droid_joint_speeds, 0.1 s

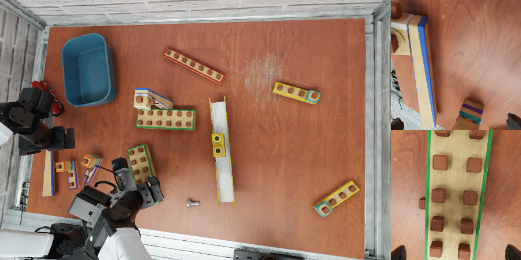R joints 67 115 85 -48 9 41, 193 77 70, 22 14 -97, 41 -91 -4, 93. L joints 5 114 80 -73 -22 -16, 292 386 69, -30 35 -89, 23 -88 -43, 93. Camera 318 -181 696, 9 17 -98, 7 -98 -17

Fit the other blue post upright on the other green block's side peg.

[0.01, 0.05, 0.04, -0.02, 0.03, 0.07, 0.00, 0.07, 0.01, 0.00, 0.00, -0.01, 0.12, 0.00]
